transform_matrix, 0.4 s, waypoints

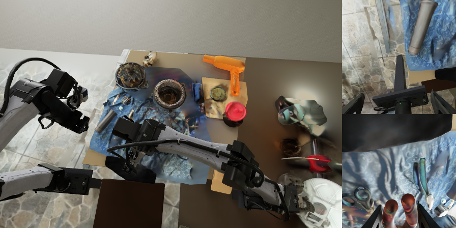R 159 102 77, 10 23 -97, 36 90 25, 46. L 204 346 138, 0 1 -100, -34 -94 -1, 91. Camera -4 -24 858, 35 3 -94, 8 -100 0
right matrix: -0.929 0.356 0.098 0.159 0.369 0.900 0.232 0.102 -0.006 0.252 -0.968 0.077; gripper: 0.046
left matrix: 0.942 -0.336 -0.005 0.204 -0.336 -0.942 0.008 0.346 -0.007 -0.006 -1.000 0.138; gripper: 0.091

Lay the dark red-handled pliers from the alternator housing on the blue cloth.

right matrix: -0.985 0.128 0.115 0.175 0.143 0.980 0.141 0.097 -0.094 0.155 -0.983 0.033; gripper: 0.001
left matrix: 0.944 -0.330 0.002 0.205 -0.330 -0.944 0.006 0.346 0.000 -0.006 -1.000 0.137; gripper: 0.092
